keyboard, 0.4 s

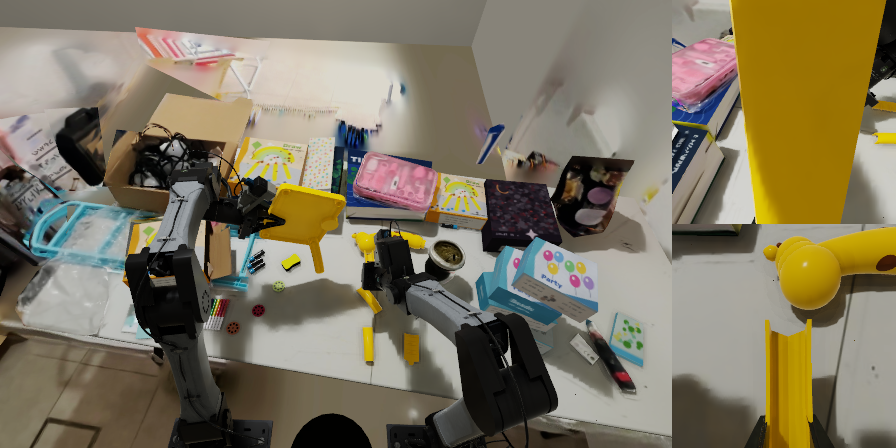R 119 774 450, -20 77 61, 98 18 10, 22. L -113 620 496, 92 38 12, 12 2 -99, 12. Camera 849, 2 79 62, 100 -3 0

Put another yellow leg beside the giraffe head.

R> d21 f23 w5 k3 q1 l5 x22 L> x12
